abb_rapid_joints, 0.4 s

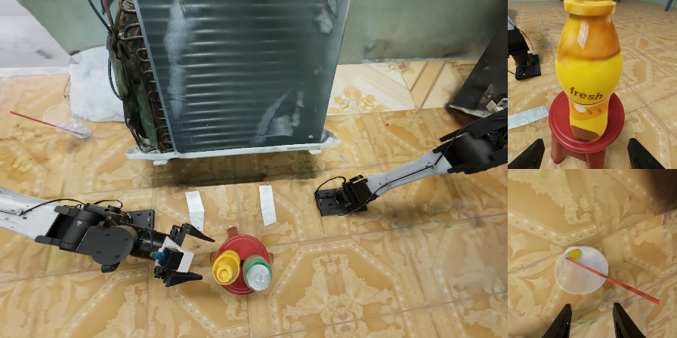R joints -75 108 109 -72 0 -59, 106 -802 207, 8 -32 -95, -30 -91 28, 41. L joints -112 48 28 -2 1 0, -124 95 207, -37 -86 -36, -92 39 0, 78. Camera -82 7 696, 32 -11 -94, -12 -99 7
T_ROB_R: MoveAbsJ [-75.4,107.9,108.7,-71.8,0.4,-59.2], vmax, fine, tool0;
T_ROB_R: g_MoveTo 41.3;
T_ROB_L: MoveAbsJ [-112.4,47.5,28.4,-1.8,0.6,-0.3], vmax, fine, tool0;
T_ROB_L: g_MoveTo 77.6;

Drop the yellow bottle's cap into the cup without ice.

Stop;
